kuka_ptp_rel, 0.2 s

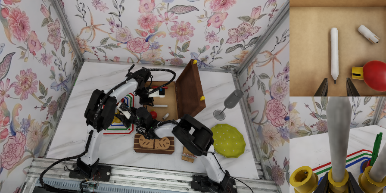R joints 56 129 69 49 -14 -2, 295 214 97, 34 92 -19, 94 -34 0, 26. L joints -26 126 101 -51 27 57, 396 30 73, 0 -49 -87, -100 -6 3, 29. Camera -101 41 899, 54 4 -84, 9 -100 2

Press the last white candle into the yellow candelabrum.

R: GRIP(12.1)
L: PTP_REL {A1 0.03, A2 -0.26, A3 -0.57, A4 0.58, A5 0.26, A6 0.06}
L: GRIP(29.4)
